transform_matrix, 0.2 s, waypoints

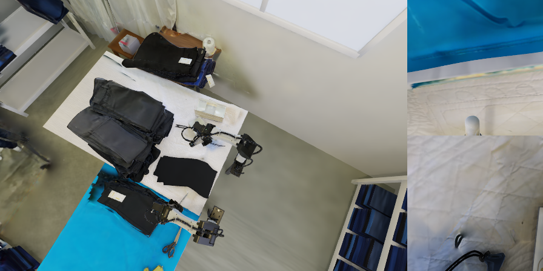R 307 -231 105, 13 9 -99, 83 -55 6, 46. L 260 233 84, -6 -14 -99, 98 -21 -3, 13. Camera 148 72 1364, 13 -26 -96, -89 -45 0
right matrix: 0.535 0.834 0.135 0.307 0.832 -0.548 0.091 -0.231 0.150 0.063 -0.987 0.105; gripper: 0.046
left matrix: 0.202 0.978 -0.056 0.260 0.968 -0.208 -0.139 0.233 -0.148 -0.026 -0.989 0.084; gripper: 0.013

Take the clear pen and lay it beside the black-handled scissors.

right matrix: 0.549 0.835 -0.030 0.300 0.833 -0.550 -0.054 -0.279 -0.061 0.005 -0.998 0.088; gripper: 0.048
left matrix: 0.154 0.988 0.006 0.251 0.985 -0.153 -0.084 0.324 -0.082 0.019 -0.996 0.073; gripper: 0.000
